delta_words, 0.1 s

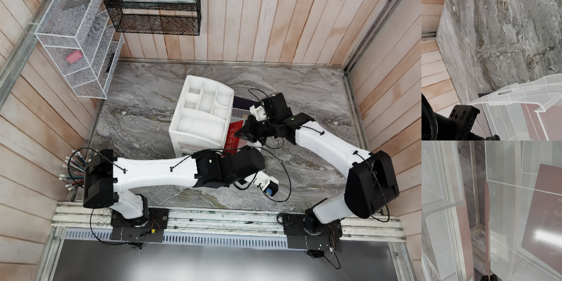R 94 786 437, -71 68 18, 66 73 -18, 1. L 141 733 319, 58 63 51, -44 77 -46, 0. Camera 934, 0 88 47, 100 0 0

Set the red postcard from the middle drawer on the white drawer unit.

R right 16 up 13 near 4 tipright 1 close 1 L left 45 up 34 near 30 tipaway 2 ccw 7 tipright 6 open 40
